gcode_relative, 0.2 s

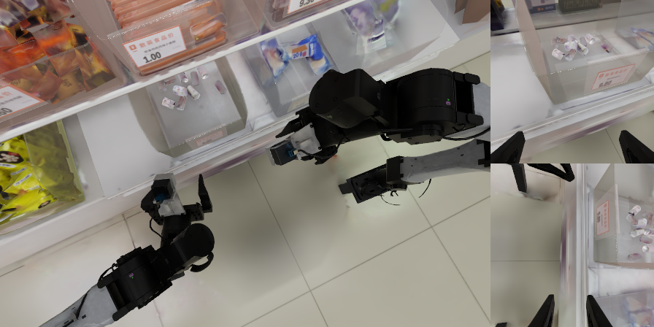R 170 -75 161, 23 54 -81, 95 5 31, 32. L 187 171 87, 88 -23 -42, -26 -97 -1, 94. Camera 69 53 625, 19 -7 -98, -37 -93 0

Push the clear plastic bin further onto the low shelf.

T1 G91 G1 X0.0 Y0.0 Z0.0 A0.0 B0.0 C0.0 S32.6
T2 G91 G1 X0.0 Y0.0 Z0.0 A0.0 B0.0 C0.0 S94.6
